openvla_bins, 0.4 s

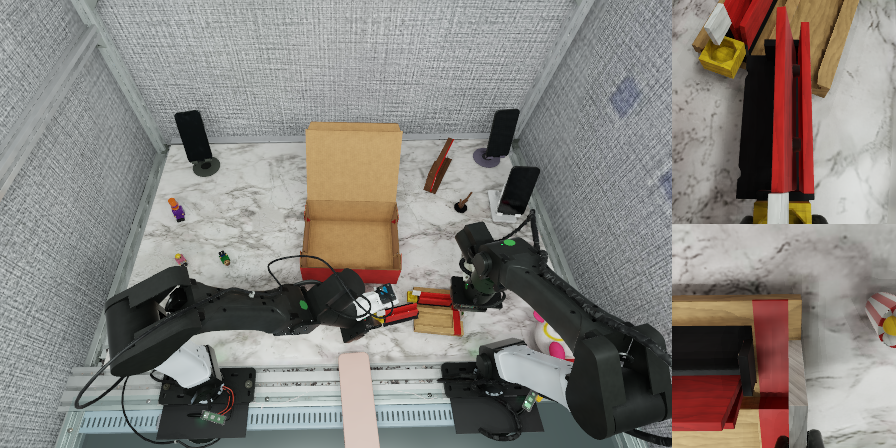R 297 191 836, 1 55 83, 99 8 -6, 6. L 87 213 813, 70 28 66, 23 78 -58, 23. Camera 856, 0 -55 -84

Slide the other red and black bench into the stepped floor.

128 128 128 128 128 128 0 128 128 128 128 128 128 0
